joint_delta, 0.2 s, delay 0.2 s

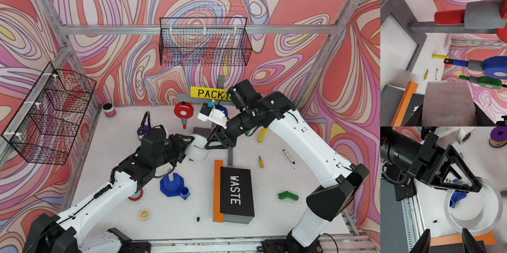R joints 34 100 112 -75 -36 -22, 267 -4 311, -4 70 -72, 90 -30 -33, 37. L joints -32 70 48 -2 16 -84, 310 58 244, 60 -69 -39, 27 -29 92, 47. Camera -114 67 872, 63 -1 -78, -2 -100 0

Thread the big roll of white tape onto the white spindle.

R500500500500500500499 L501497498520511502456
